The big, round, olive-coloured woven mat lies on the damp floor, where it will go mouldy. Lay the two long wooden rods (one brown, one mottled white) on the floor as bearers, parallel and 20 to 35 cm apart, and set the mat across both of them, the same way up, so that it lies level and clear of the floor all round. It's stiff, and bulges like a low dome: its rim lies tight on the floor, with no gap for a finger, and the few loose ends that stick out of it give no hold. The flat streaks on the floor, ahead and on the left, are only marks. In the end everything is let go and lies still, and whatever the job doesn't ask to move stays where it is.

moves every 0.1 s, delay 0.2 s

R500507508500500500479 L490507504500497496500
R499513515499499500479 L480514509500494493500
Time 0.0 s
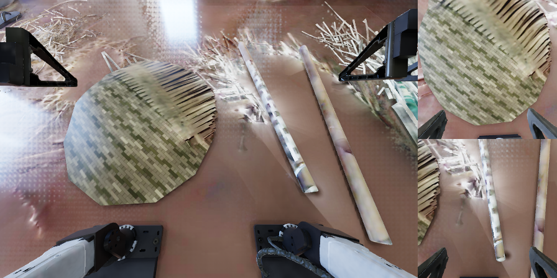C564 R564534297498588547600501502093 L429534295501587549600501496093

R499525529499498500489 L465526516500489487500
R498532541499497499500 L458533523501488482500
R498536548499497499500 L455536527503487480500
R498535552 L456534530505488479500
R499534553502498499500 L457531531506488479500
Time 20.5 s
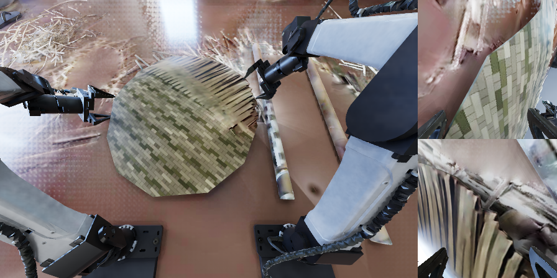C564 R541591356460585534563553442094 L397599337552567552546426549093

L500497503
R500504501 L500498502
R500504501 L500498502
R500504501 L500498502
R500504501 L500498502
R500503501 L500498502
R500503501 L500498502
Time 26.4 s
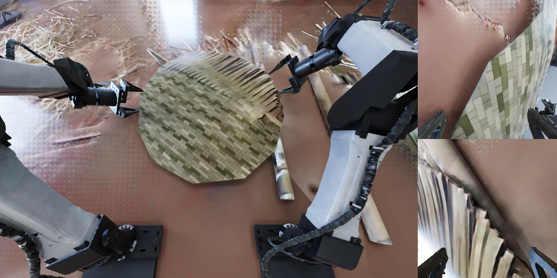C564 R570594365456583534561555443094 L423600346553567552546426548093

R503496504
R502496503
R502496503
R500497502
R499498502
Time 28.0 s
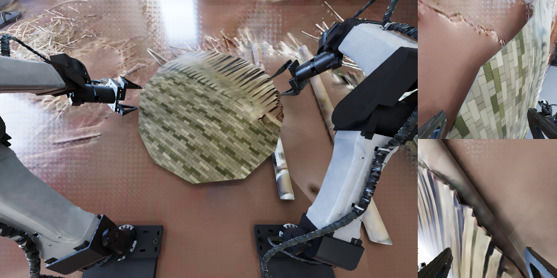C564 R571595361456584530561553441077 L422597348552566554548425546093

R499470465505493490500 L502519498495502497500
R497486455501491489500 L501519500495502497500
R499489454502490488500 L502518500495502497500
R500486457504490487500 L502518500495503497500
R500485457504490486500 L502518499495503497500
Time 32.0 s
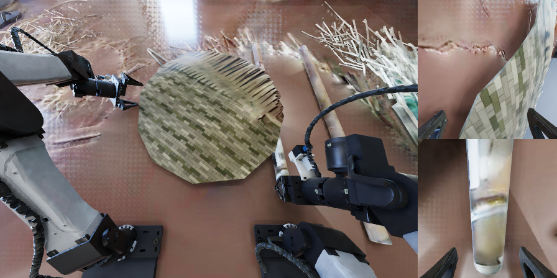C564 R558602258498599513600503497071 L421601355558566547550425544093

R503511496500501497460
R502507497501501497460
R502504497501501497460
R502504496500500497461
R502504496500500498461
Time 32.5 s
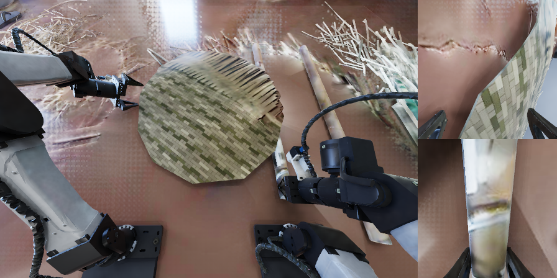C564 R558605259498599513600503497040 L421601355558567547549425545093

R502504496500500498461
R498504496500501498490
R494504496500502498490
R491504496499503499490
R490504496499504500490
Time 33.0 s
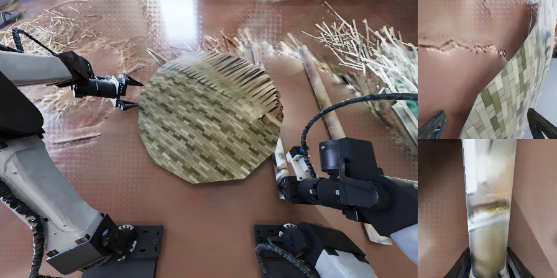C564 R558605259500599514600501497040 L421601355558567547549425545093

R489504496498504502490
R487504496498504503490
R485504497498504504490
R485504497499504505490
R487503498499504506490
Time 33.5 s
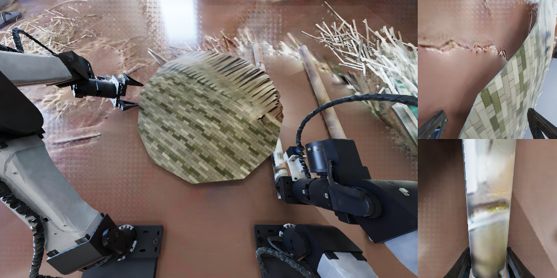C564 R557605259506599515600495495040 L421601355558567547549425545093

R489503497499503506490
R490503497499502506490
R491503497499502506490
R491503497499502506490
R491503497498502506490
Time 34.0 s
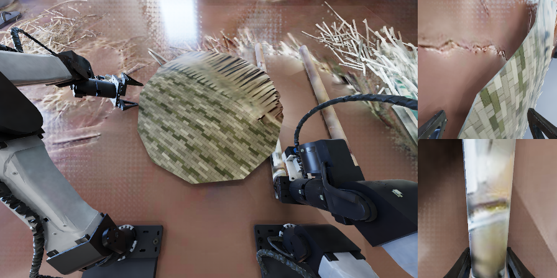C564 R555605259506599515600495493040 L421600355558566548550425544093

R491503497498502506490
R492503497499501505490
R494503497498501504490
R494503497498500504490
R495503497498500503490
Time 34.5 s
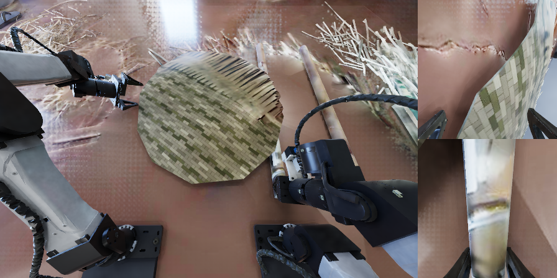C564 R554605259504599516600497492040 L421600355558566548550425544093

R495503497498500503490
R495503497498500503490
R495503497498500503490
R496503497498500503490
R496503496498499503490
R496503497498499503490
R496503497498499503490
R496503497498499503490
R498502499498499503490 L505500501
R500500501498499503490 L510501501
R499500501498499503490 L513500502
L515498504
L522498506
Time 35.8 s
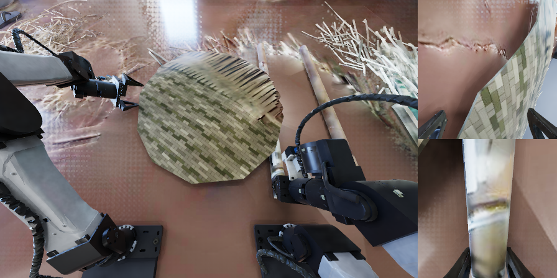C564 R554605259502599516600499490040 L422601354558566547549425545093

L527499508
L537499509
L545500510
L534499509
L533498510
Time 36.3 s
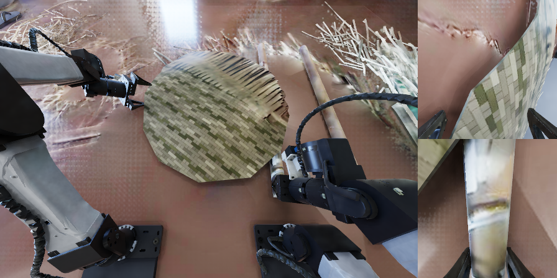C564 R554605260501599515600500490040 L432601356557567547550426545093

L532498512
L524499509
L530499510
L536499510
L528499509
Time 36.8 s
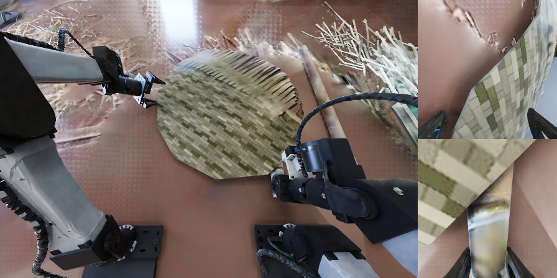C564 R554605260501599515599500490040 L445601358558567547550426545093

L533498509
L536500509
L527500508
R501500498498498499490 L533499509
R501500499498498499490 L536499510
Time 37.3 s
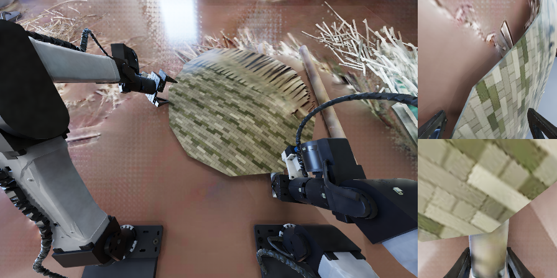C564 R553605260501599515599501490040 L458601360557568546551426545093

R501500498 L527500510
R502500498 L533500511
R502500498 L536500513
R502500498 L528501513
R502500498 L534501514
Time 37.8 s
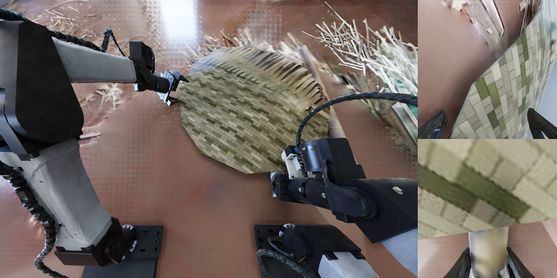C564 R553605260501599515599501489040 L470601360557568546551427545093

R502500498 L537503516
R502500498 L528506516
R502500498 L531508516
R502500498 L533509515
R502500498 L534510516
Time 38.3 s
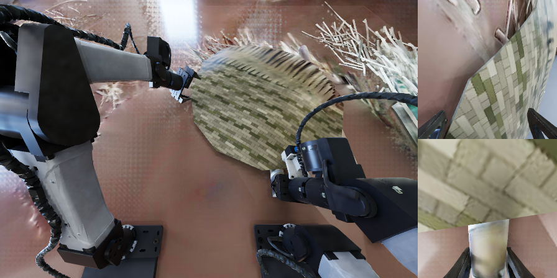C564 R553605260501599515599501489040 L484598362557568546551427544093

R502500498 L536510514
R502500498499498499490 L535510513
R502500498499498499490 L533510513
R503500498499497499490 L531511514
R502500498499497499490 L532512512
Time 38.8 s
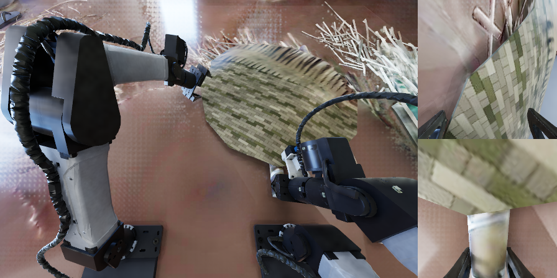C564 R553605260500599515599501489040 L496598365557568547552426544093

R502500498499497499490 L532510511
R502500498499497498490 L532509509
R502500498499498498490 L533509508
R502500498 L533510507
R501500498 L534516506497499501500
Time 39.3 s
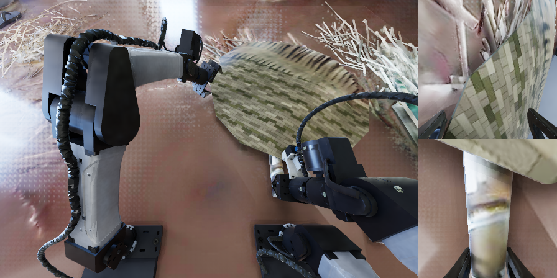C564 R553605260500599515599501489040 L506595368557566549551425542093

R501500498 L534522505496499502500
R500500498 L524526502496499502500
L521529501495499503500
L518529501495499503500
L517525505497498502500
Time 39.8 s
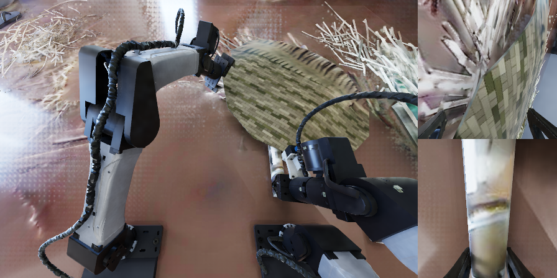C564 R554605260501599515600500490040 L519593370558565549551424541093

L514522504497498502500
L513520503498498502500
L513519504
L513518504
L513518505
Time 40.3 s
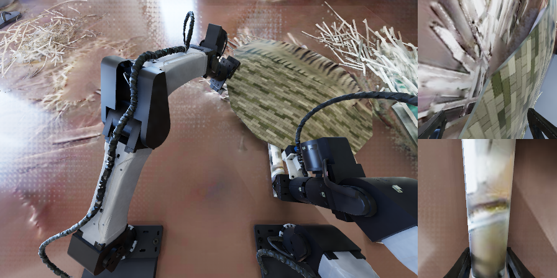C564 R554605260502599515600499491040 L524595371557567548551426543093

L513518505
L512518504
L510518503
L507518503
L505518503
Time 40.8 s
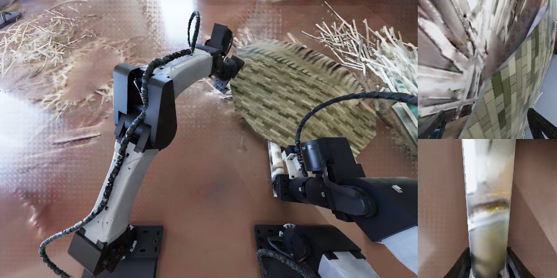C564 R554605260502599515600499491040 L527595371556567548551426543093

L504518503
L504518503
L504518503
L503516503
L501512502
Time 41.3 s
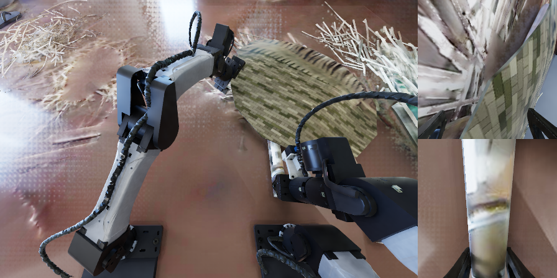C564 R554605260502599515600499491040 L529596371556567548551426544093

L498504503
L497500503
L497500502
L498500501
hold
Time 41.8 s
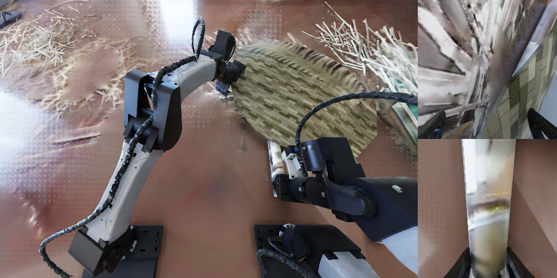C564 R554605260502599515600499491040 L530599371556568547552427544093

R500500500500500501533 L490501499
R500500501500500501533 L480502497
R500500501500500501529 L470501493
R505499505502504498500 L459498491
R506488506502505498500 L449492491
R506477506502505497500 L442489491
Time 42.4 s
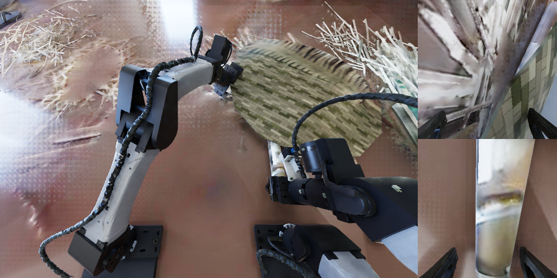C564 R552606258498599512600502496072 L527601371557566548551425543094

R505463506502504498500 L435484489
R505455507503504498500 L434475489
R505446504502504498500 L439462489
R505441500501504498500 L447449488502504500500
R505445497499504498500 L455437486503505499500
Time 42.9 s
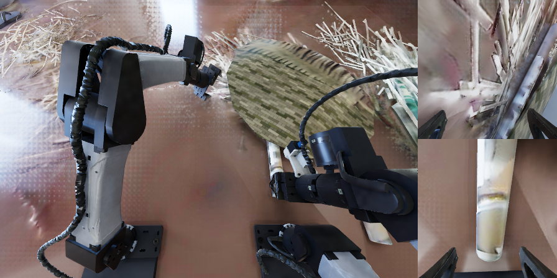C564 R552594260498599513600502496072 L499600368553570548551429548093

R505453494498504498500 L459432483503506498500
R505473492497504498500 L466440482502505498500
R505486493498504498500 L472450482500505499500
R505494496498504498500 L486465484500505499500
R505495500500504498500 L496474487500505499500
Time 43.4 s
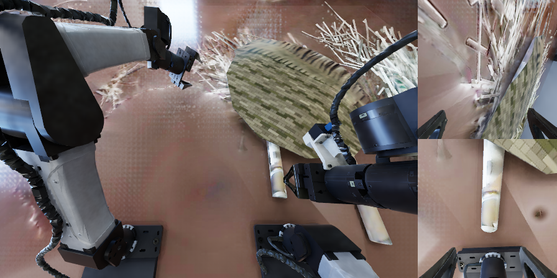C564 R552578260498599515600502496072 L483584368554568550550427546093

R505495503502504498500 L502477488501505499500
R505494505503504498500 L503476490502504499500
R505494505503504498500 L503475493503503498500
R504495505502503498500 L503474494503503498500
R503498503 L503476495504503498500
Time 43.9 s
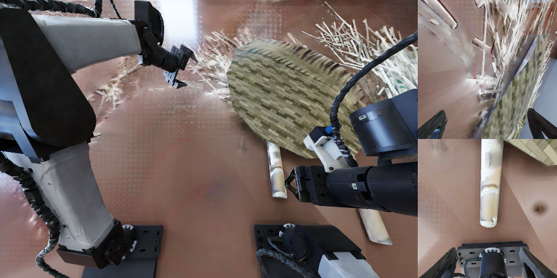C564 R553577259499599513600502494072 L480582365555570546551429548093

L501482497503502499500
L501491499
hold
L499506500
L499506500
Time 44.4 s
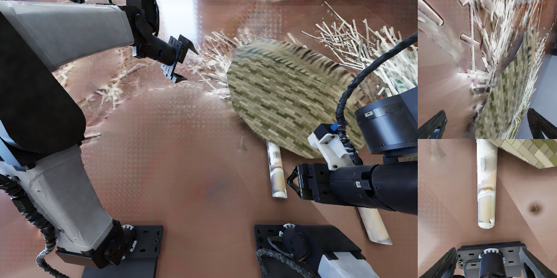C564 R554577259501599514600500492072 L481575364557567548551426543093

L499506501
L499505501
L499505501
L499505501
L499505501
L499505501
L499505501
L499505501
L499504501
L499504501
L499504501
L500504501
L500502500
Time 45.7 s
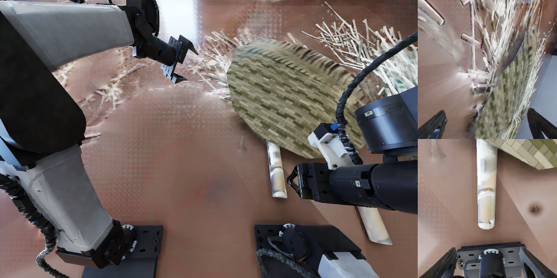C564 R554577259501599514600500492072 L481575364557567547551426543093

hold
hold
hold
hold
hold
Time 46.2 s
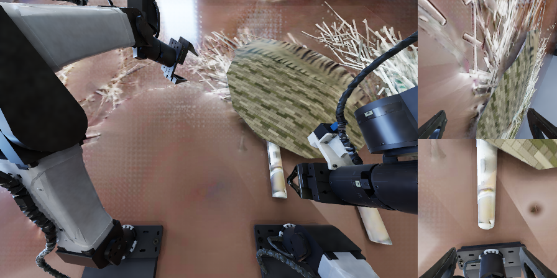C564 R554577259501599514600500492072 L481576364557568547551426544093

done
